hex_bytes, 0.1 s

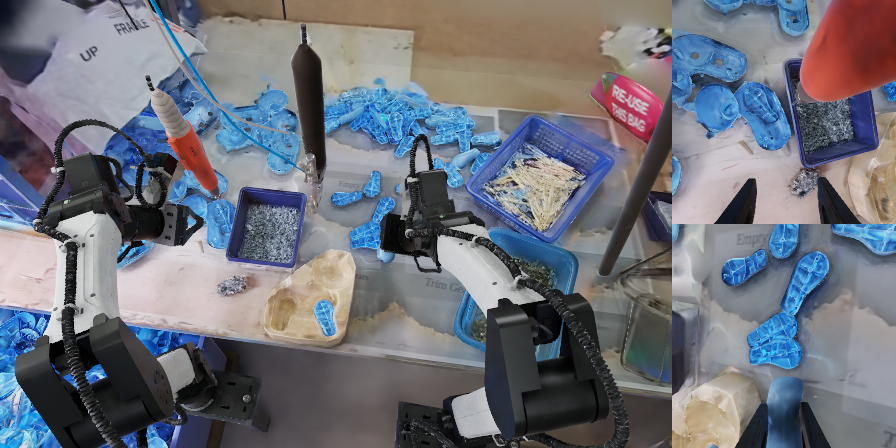R 96 760 394, -30 86 41, 94 34 -1, 23. L -280 684 393, 35 80 49, 92 -21 -32, 43. Camera 851, -1 87 49, 100 2 0

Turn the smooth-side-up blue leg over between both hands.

8077A37A68C38A4753DF07B48E27EB7597E86CF875
